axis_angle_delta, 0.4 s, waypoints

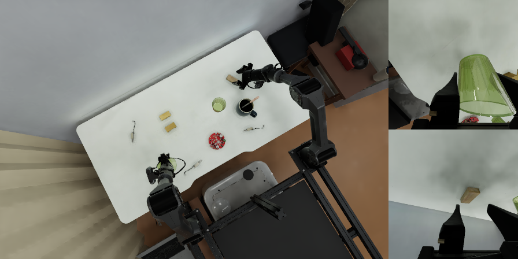R 508 -264 53, 44 37 -82, -64 77 0, 62. L 290 287 64, 23 1 -97, 95 -22 22, 69. Camera 225 162 1258, 13 -7 -99, -50 -87 0

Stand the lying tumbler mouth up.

right position: 0.0 0.0 0.0; gripper: 6.2
left position: 2.2 -3.6 0.6; rotation: -0.93 0.36 -0.01 24.1; gripper: 2.8
